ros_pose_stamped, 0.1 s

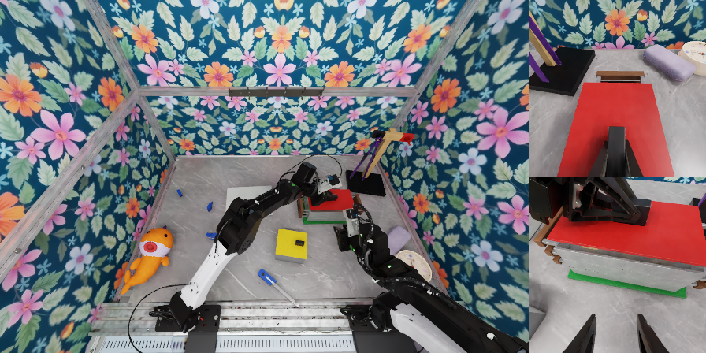R 272 -228 105, 80 17 -57, 21 -98 0, 36. L 401 -218 122, 0 -90 -43, -100 0 -2, 14. Camera -44 63 804, 63 0 -77, 0 -100 0
right_pose: {position: {x: 0.2723, y: -0.2280, z: 0.1046}, orientation: {x: -0.882, y: -0.093, z: -0.460, w: 0.048}}
right_gripper: {position: 0.0362}
left_pose: {position: {x: 0.4013, y: -0.2182, z: 0.1220}, orientation: {x: 0.595, y: -0.602, z: 0.381, w: 0.372}}
left_gripper: {position: 0.0139}

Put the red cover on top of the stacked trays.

right_pose: {position: {x: 0.2724, y: -0.2281, z: 0.1045}, orientation: {x: -0.882, y: -0.093, z: -0.460, w: 0.048}}
right_gripper: {position: 0.0368}
left_pose: {position: {x: 0.3989, y: -0.2185, z: 0.1250}, orientation: {x: 0.595, y: -0.601, z: 0.381, w: 0.375}}
left_gripper: {position: 0.0000}
